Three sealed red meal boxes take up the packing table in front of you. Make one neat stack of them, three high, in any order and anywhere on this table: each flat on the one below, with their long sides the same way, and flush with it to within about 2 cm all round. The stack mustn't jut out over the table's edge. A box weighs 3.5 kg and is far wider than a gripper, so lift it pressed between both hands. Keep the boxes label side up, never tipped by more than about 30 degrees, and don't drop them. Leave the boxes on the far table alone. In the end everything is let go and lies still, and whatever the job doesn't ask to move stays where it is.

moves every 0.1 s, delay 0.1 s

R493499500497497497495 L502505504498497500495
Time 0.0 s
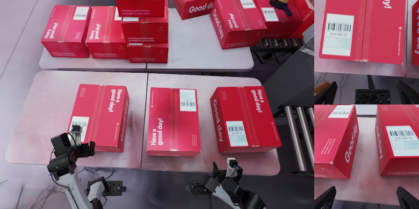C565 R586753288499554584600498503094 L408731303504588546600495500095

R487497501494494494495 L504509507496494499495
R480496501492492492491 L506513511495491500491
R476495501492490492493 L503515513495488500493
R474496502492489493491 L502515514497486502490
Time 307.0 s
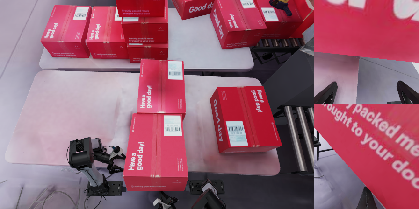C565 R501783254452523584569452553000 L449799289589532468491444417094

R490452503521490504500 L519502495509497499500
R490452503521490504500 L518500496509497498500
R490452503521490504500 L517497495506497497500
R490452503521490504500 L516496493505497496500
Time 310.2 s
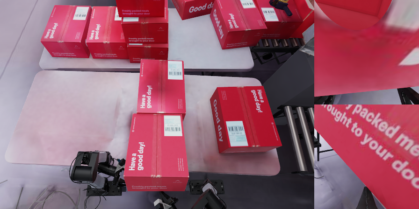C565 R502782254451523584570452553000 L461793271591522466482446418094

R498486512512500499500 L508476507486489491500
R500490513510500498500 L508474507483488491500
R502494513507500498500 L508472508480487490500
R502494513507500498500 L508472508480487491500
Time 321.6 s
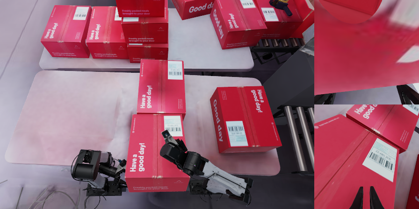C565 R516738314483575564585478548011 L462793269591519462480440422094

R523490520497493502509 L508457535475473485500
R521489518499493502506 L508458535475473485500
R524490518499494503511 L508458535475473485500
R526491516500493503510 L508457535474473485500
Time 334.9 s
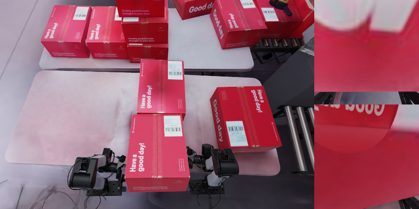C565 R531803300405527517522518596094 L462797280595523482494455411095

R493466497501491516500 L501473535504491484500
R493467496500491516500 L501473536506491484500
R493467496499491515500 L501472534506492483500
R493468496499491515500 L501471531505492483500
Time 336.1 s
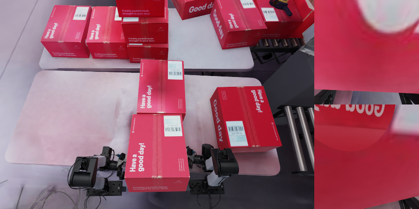C565 R530803301405526517522517596094 L462799285596524487498456410095

R493468496499491515500 L501470525505495484500
R494468496499491515500 L502472527506495484500
R494468496499491515500 L502473528507495485500
R494468496499491515500 L502474529507495485500
R494468496499491515500 L502475528507496485500
R493468496499491515500 L502475528508496486500
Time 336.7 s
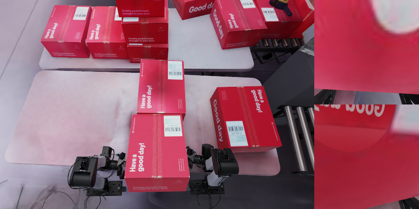C565 R530803301405526517522517596094 L462799286596524488500458409095

R493467496500491515500 L502475527508497487500
R494467496500491515500 L502475527508497487500
R494467496500491515500 L502475527509497488500
R494467496500491515500 L502475527509498488500
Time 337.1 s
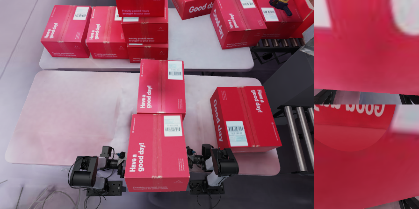C565 R530803301405526517522517596094 L462800288597523491501459409095

R493467496500491515500 L502475527509498489500
R493467496500491515500 L502474527510499489500
R494467496500491515500 L502475528510499489500
R494468496500491515500 L502477528510499490500
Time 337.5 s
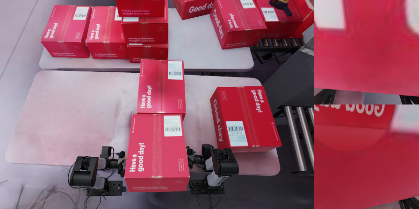C565 R530803301405526517522517596094 L462801290597523494503461408095

R494468496500491515500 L502478529510499490500
R493467496500491515500 L502478529511499491500
R493467496500491515500 L502478528512499492500
R494468496500491515500 L502478528512500492500
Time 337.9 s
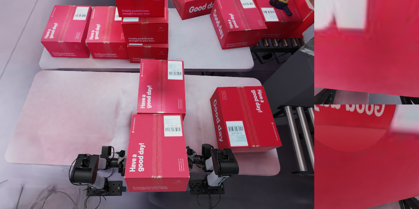C565 R530803301405526517522517596094 L462801292597522496505462408095

R494468496500491515500 L502478529512500493500
R494468496500491515500 L502478529512500493500
R494468496500491515500 L501478530513499494500
R494467496500491515500 L501479531513499494500
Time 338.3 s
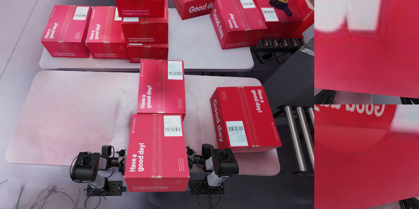C565 R530803301405526517522517596094 L463802293598521497505464407095

R493467496500491515500 L501479531513499495500
R494467496500491515500 L501480532514499496500
R494467496500491515500 L501481533514498496500
R494467496500491515500 L501482534514498496500
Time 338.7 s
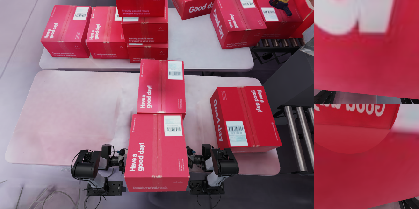C565 R530803301405526517522517596094 L463802295598521499506466406095

R493467496500491516500 L501482534514498497500
R493467496501490516500 L501482533514497498500
R493467497501490516500 L501482530513497498500
R494467496500490516500 L501482529512497498500
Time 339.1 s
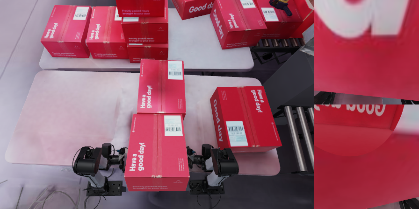C565 R530803301405526517522517596094 L463802298598519500506469405095

R494467496500490516500 L500482527511498498500
R494467496500490516500 L500482526511498498500
R494467496500491516500 L500482526511498499500
R494467496500491515500 L500482526511498499500
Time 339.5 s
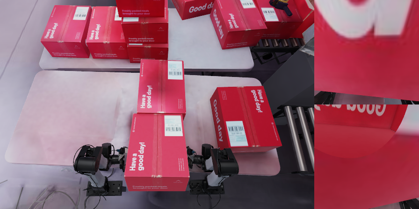C565 R530803301405526517522517596094 L463802298598519501507469405095

R494467496500491516500 L500482526511498498500
R494467496500491516500 L500482526511498498500
R494467496500491515500 L500483527511497499500
R494467496500491515500 L501485528512497500500
R494467496500491515500 L501486529512496501500
R494467496500491515500 L501487531513495501500
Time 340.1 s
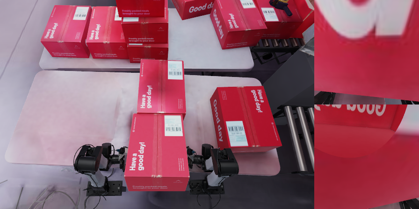C565 R530803301405526517522518596094 L463802299598519501507470405095

R494467496500491516500 L500487531513494502500
R494467496500491516500 L500487531513494502500
R494467496501490516500 L500488530512493502500
R494467496500490515500 L501488530512493502500
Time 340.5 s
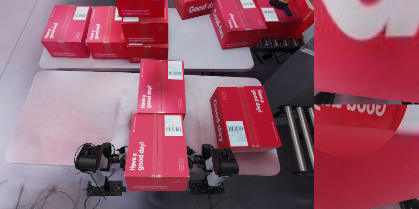C565 R530803301405526517522517596094 L463803300598520504509472404095

R494467496500490515500 L501487530512493502500
R494467496500491516500 L500487530512493502500
R493467496500491516500 L500487530512492501500
R493467496500491516500 L500486530512492501500
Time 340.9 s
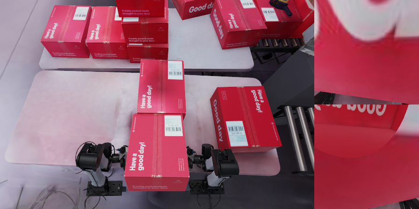C565 R531803301405527517522517596094 L463803301598521506511474404095

R493467496501491516500 L501485529512492501500
R493467496501491516500 L501484527512493501500
R493467496503490515500 L502481524513495500500
R493466497504490515500 L503479521514497498500
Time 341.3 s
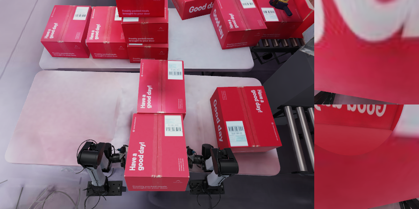C565 R530803301405526518522516596094 L463804302597522508514476404095

R493466497506490515500 L504477518515499497500
R492466497507490515500 L504475516516501497500
R492465497509489515500 L505473514516502496500
R492465497510489515500 L505471511517504496500
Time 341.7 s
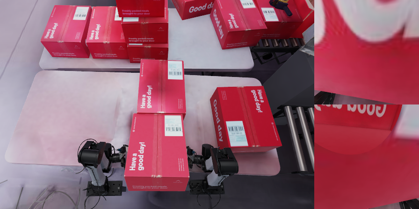C565 R530803301405526518522516596094 L463804303597522510515477404095

R492464497512489515500 L506469509518505495500
R492463498514489515500 L507468507519507494500
R491463498516488514500 L507467504519508493500
R491462498517488514500 L508465502520510492500
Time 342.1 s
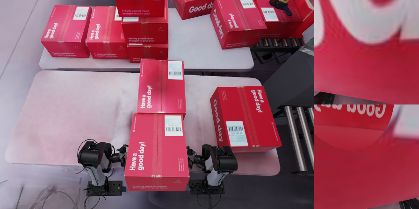C565 R530803301405525519523516596094 L463803303597522510515479403095

R491461498519487514500 L508463500521511492500
R491461498521487514500 L508462497522512491500
R491461498521487513500 L508462497521512491500
R491461498521487513500 L508462497521512491500
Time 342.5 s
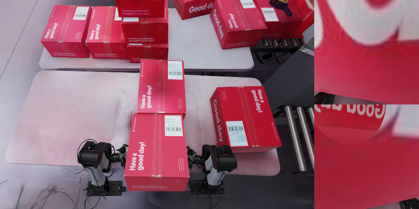C565 R530803301405524519523516596094 L463803303597522510515480403095

R491461498521487513500 L508462497521512491500
R491461498521487513500 L508462497521512491500
R491461498521487513500 L509463497521512491500
R491461498521486512500 L509463497521512491500
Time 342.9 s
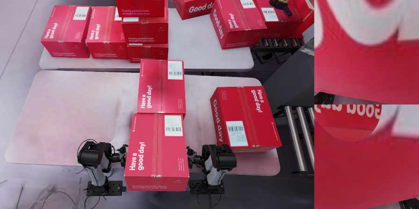C565 R530802301405523520524516596094 L463803303597522510515480403095

R492462498521486512500 L509463497521512491500
R492462498521486512500 L508463497521512491500
R491462498521486513500 L508463497521512491500
R491462498521487513500 L509463497521512491500
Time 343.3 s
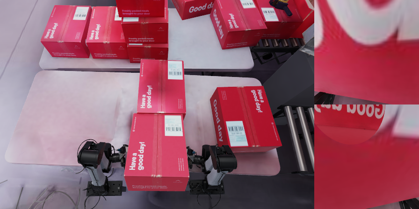C565 R530802301405524519524516596094 L463803303597522510515480403095

R491462498521487513500 L509463497521512491500
R491462498521486513500 L509463497521512491500
R492462498521486513500 L508463497521512491500
R492462498521486512500 L509463497521512491500
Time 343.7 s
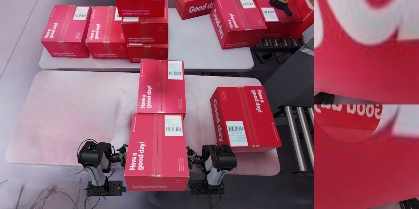C565 R530802301405524520524516596094 L463803303597522510515480403095

R491460498523486513500 L509462496523513491500
R491459497525485514500 L509460496525514491500
R491458497527484514500 L509459495527516490500
R491456497528483515500 L510457495528517490500
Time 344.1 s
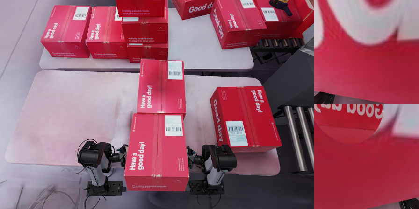C565 R530802301405524520524516596094 L463803303597522510515480403095

R491455496530483515500 L510456494530518490500
R491453495531482515500 L510454493532518489500
R490452495533481516500 L510453493533519489500
R490451494535480516500 L511451492535520488500
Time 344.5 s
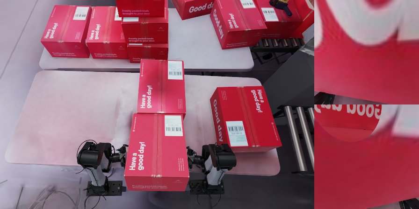C565 R530802301405523520524516596094 L463803303597522510515480403095

R490449493536480517500 L511449491537521488500
R490448492538479517500 L511448490538522487500
R490447492539478517500 L511446490540523487500
R490446491541478517500 L511445489541523487500
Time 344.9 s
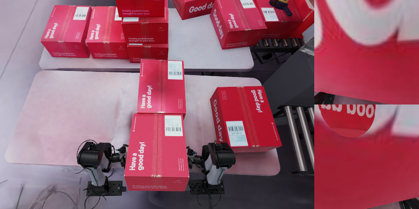C565 R530803301405523520524516596094 L463803303597523510515480403095

R490446491542478517500 L511445489542523487500
R490446491543478516500 L511444490544523487500
R491445491544478516500 L511444490545523487500
R491445491545478515500 L511443490545523488500
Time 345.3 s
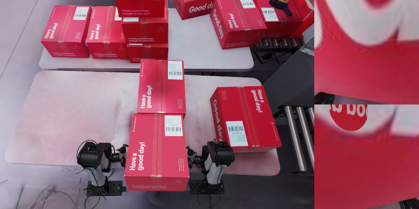C565 R530803301405522520524516596094 L463803303597523510515480403095

R491445491545478515500 L511443490545523488500
R491445491545478515500 L511443490545523487500
R491446490544478515500 L511443490544523487500
R491446490543478515500 L511444490544523487500
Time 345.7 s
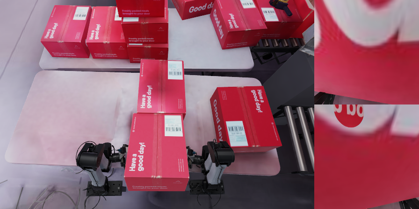C565 R530802301405522521524514596094 L463803303597524510515482403095

R491447490543478515500 L511444490544523486500
R491447490543478515500 L512444490543523486500
R491447490543478515500 L512443490543523486500
R491447489542478515500 L511444489543523486500
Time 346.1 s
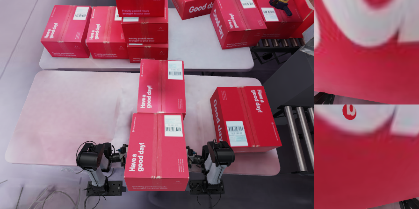C565 R530802302405521521524513596094 L463803304597524511515483403095

R491448488542478515500 L511444488542523487500
R491449487541478514500 L511445487541523487500
R491449487540478514500 L512446487540523487500
R491450486540478514500 L512446487540523487500
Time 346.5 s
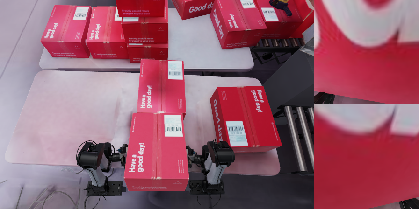C565 R530801302405521521524511596094 L463803304597523511515485402095

R491450486540478514500 L511445487540523487500
R491449487540478514500 L511445489541523487500
R491447487541478514500 L512444491543522488500
R491446487541478514500 L512443493544522488500
R492445487542478514500 L512442495545521488500
R492445488542478514500 L511441496546521488500
R492445488542478514500 L511441497546521489500
